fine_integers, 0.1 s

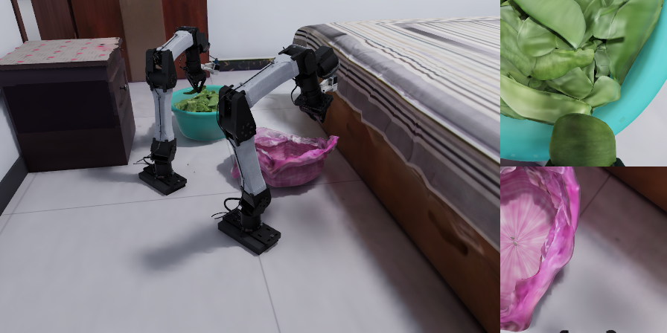R 272 -272 324, 48 1 -88, 0 -100 -1, 23. L 309 377 266, 17 15 -97, -25 -95 -19, 32. Camera -697 -878 797, 63 59 -50, 68 -73 0
27154,-27178,32418,-30321,7,-7731,2320,30935,37651,26595,-29346,4030,-2292,3244

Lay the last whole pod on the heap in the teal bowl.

27136,-27160,32431,-30315,-3,-7738,2358,33143,41463,27384,-29119,3132,-3269,2866
